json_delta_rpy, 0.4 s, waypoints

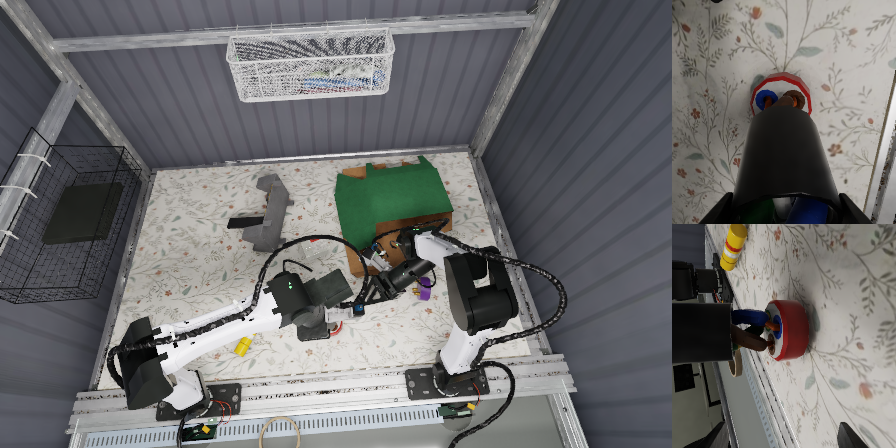R 198 -128 75, -35 79 -50, 31 -41 -86, 60. L 144 0 134, 13 -13 -98, -99 -2 -13, 58. Camera -87 -37 962, 51 -2 -86, -7 -100 -1

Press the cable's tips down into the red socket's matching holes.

{"right": {"position": {"x": -0.1, "y": -0.1, "z": -0.1}, "grip": 0.64}, "left": {"position": {"x": 4.1, "y": -8.1, "z": -0.9}, "rotation": {"roll": 4.9, "pitch": 3.5, "yaw": -0.1}, "grip": 0.18}}
